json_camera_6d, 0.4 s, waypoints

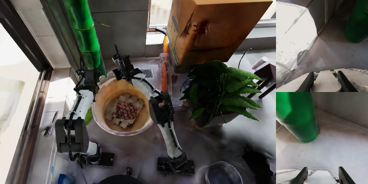R -131 -135 1035, -47 -19 86, 81 -48 33, 50. L -309 -24 953, -45 -7 89, 78 -52 35, 39. Camera 961, 1 -54 -84
{"right": {"position": [-0.131, -0.135, 1.035], "rotation": [-0.352, -0.856, -0.379, 0.810, -0.482, 0.334], "gripper": 0.050}, "left": {"position": [-0.309, -0.024, 0.953], "rotation": [-0.437, -0.854, -0.282, 0.780, -0.517, 0.353], "gripper": 0.039}}

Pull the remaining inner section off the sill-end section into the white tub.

{"right": {"position": [-0.131, -0.135, 1.022], "rotation": [-0.345, -0.849, -0.402, 0.806, -0.487, 0.337], "gripper": 0.050}, "left": {"position": [-0.309, -0.024, 0.953], "rotation": [-0.437, -0.854, -0.283, 0.779, -0.517, 0.355], "gripper": 0.025}}
